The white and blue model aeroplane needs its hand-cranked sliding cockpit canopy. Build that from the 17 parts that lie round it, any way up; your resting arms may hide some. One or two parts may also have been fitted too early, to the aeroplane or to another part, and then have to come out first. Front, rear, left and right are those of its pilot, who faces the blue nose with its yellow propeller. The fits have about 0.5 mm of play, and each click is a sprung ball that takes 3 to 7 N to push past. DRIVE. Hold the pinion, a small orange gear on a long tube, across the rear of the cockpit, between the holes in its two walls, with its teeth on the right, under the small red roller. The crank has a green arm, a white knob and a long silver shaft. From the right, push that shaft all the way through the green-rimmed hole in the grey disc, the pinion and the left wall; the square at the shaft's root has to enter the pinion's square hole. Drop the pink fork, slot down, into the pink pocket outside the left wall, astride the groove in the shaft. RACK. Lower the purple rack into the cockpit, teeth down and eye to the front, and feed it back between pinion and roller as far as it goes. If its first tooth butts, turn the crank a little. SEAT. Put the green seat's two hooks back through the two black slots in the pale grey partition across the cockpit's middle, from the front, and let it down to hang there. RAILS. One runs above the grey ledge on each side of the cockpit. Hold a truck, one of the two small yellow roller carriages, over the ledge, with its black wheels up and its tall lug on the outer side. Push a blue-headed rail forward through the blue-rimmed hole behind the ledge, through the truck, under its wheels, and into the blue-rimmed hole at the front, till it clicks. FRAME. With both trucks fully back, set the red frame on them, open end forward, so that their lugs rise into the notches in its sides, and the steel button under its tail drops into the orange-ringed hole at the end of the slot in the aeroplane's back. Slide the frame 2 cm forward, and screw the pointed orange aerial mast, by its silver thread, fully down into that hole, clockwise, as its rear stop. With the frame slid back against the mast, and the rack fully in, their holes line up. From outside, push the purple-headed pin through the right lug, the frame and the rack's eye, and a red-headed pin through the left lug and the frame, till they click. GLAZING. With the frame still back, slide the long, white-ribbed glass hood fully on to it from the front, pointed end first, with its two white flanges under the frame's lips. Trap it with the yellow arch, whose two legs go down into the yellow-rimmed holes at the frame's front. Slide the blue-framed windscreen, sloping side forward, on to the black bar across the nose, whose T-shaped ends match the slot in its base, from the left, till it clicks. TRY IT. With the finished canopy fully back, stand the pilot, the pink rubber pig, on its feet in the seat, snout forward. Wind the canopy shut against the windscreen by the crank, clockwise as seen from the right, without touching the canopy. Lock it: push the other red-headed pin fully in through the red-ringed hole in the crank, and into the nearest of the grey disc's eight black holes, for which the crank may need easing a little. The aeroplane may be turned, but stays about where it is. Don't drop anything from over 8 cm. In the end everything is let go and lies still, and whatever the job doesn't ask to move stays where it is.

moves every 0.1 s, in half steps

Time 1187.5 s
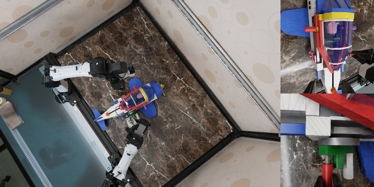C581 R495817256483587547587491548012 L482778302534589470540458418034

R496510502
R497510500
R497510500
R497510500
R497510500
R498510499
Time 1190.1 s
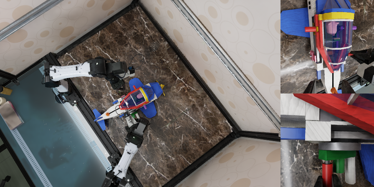C581 R494818257482587547587492548012 L482777302534589470540458418034

R497496510503498500490
R497496510
R497494515504498501490
R496494516506498502490
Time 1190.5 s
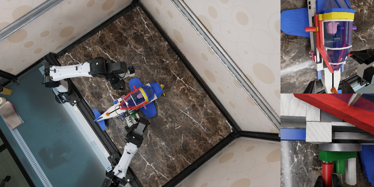C581 R494818257482587547588492548012 L482777302534589470540458418034

R496492519506498502490
R495490521507496500490
R495490521509496501490
R494490523509496501490
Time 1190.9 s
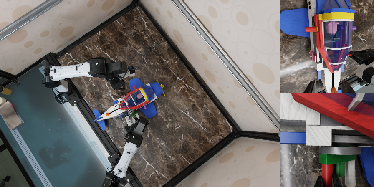C581 R494818258482586547587492548012 L482777302534589470540458418034

R495490521508496503490
R496490519506496502490
R496490519506496502490
R496488519509496501490
R496490519509496501490
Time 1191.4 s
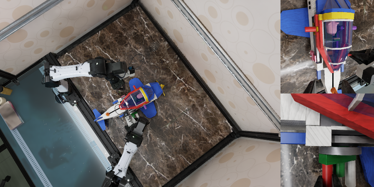C581 R494818258482587547587492548012 L482777302534589470540458418034

R496490519509496501490
R496490519509496501490
R496488519509496501490
R496490519509496501490
R496488519509496501490
R496490519509496501490
R496490519509496501490
R496490519509496501490
R496490519509496501490
R496490519509496501490
R496490519509496501490
R500500500500500500490
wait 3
R501502498498500499508
R502504494496502499500
R503506490496502499514
R504508488494502498507
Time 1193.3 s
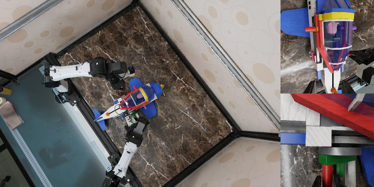C581 R494818258482586547587492548020 L482777302534589470540458418034

R505508486494502498500
R503510485493502500500
R505508486493502500500
R504508488493502500500
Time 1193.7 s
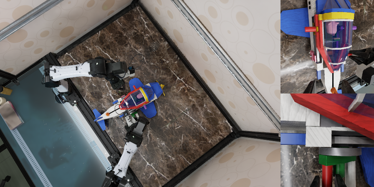C581 R494818258482586547587492548020 L482777302534589470540458418034

R504508488494502498500
R504506488494502498500
R504506488494502498500
R504506488494502498500
R505506486494502498500
R505506486494502498500
R507506487494504498500
R507506487494504498500
R505506486494502498500
R507506487494502498500
R507506487494504498500
R507506487494504498500
R505506486494502498500
R505506486494502498500
R505506486494504498500
R505506486494504498500
R507506487494504498500
R507506487494502498500
R507506487494502498500
R507506487494502498500
R507506487494504498500
R507506487494504498500
R507506487494504498500
R505506486494502498500
R505506486494502498500
R505500489496502499500
R505496489
R506484492
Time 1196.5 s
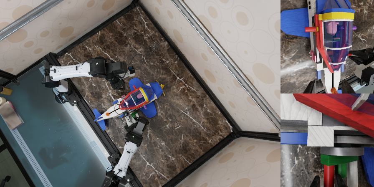C581 R493818257482587546587493548020 L482777302534589470540458418034

R505472493
R509456487498502499510
R512446477500502497510
R521434456501500498507
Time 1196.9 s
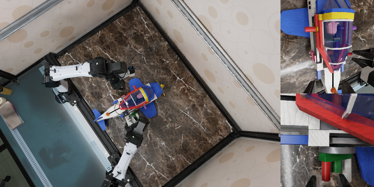C581 R494812257482587547587492548029 L482777302534589470540458418034

R533428440
R545434427499498502517
R547442421498494503517
R540456423495492504521
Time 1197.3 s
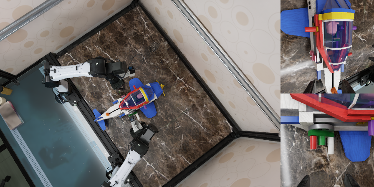C581 R505801249486586549589490544048 L482777302534589470540458418034

R531462429495490504512
R514472443497488505509
R505478455497488505500
R492490470497490505500
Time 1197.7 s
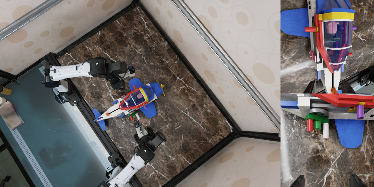C581 R510797242485586548588489546059 L482777302534589470540458418034

R488496479497492505500
R488500486498494506500
R489500487498496506500
R491500489
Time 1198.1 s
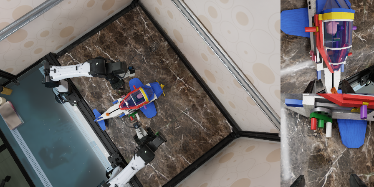C581 R509796241484586547587490548059 L482777302534589470540458418034

R493500490
R494500491
R495500489
R495500489
R495498489
R494500491
R494500491
R494498491
R494500491
R494500491
R494498491
R494498491
R494498491
R494498491
R496498492
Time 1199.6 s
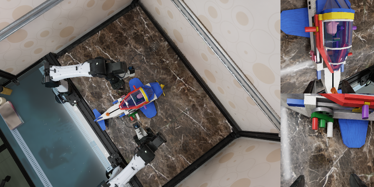C581 R509796241483587547587491549059 L482777302534589470540458418034

R496500492
R498500496
R498500496
R498500496
hold
L486500512500500500508
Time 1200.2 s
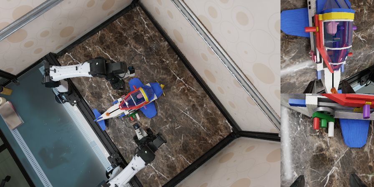C581 R509796240482586547587492549059 L482778302534589470540458418036

L474500526500500500508
L444500554500500500512
L422496572500502500508
L406492576500504500514
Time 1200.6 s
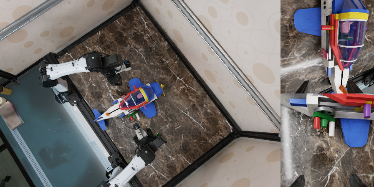C581 R509796240481586547587492549059 L475778312535590472543459420051

L407492568498508499510
L423498546498512499507
L440502528497512500500
L464502506497512500500
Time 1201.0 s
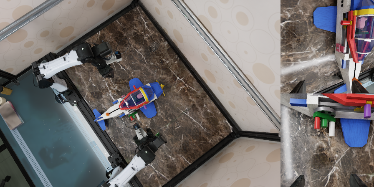C581 R509796240481586547587492549059 L464777322535590473543459419060

L477502494497512500500
L485500490496508499500
L488498489496506499500
L490498490
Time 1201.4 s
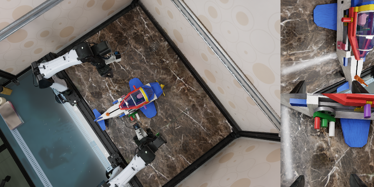C581 R509796240481586547587492549059 L463778322534590472540459418060

L490496490
L490498490
L490498490
L489498492
L490496493
L491496491
L491496491
L491496491
L491496491
L491496491
L490498493
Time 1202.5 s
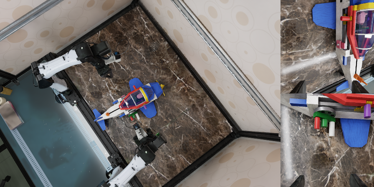C581 R509796240481586547587492549059 L463777322534589471540458418060

L493500495
L497500498
hold
hold
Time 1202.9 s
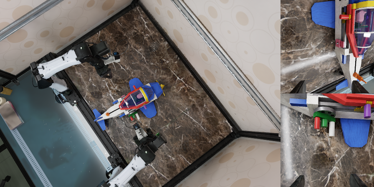C581 R509796240481586547587492549059 L462777321534589470539458418060

hold
hold
hold
hold
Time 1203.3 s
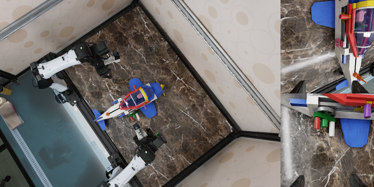C581 R509796240481586547587492549059 L462777321534589470539458418060

hold
hold
hold
hold
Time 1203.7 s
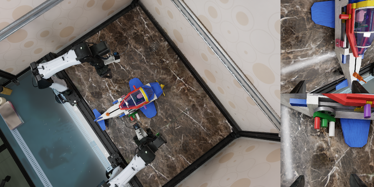C581 R509796240481586547587492549059 L462777321534589470539458418060

hold
hold
hold
hold
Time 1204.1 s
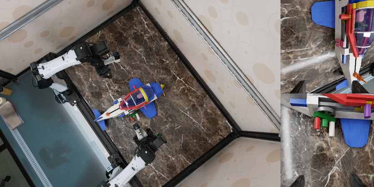C581 R509796240481586547587492549059 L462777321534589470539458418060

done
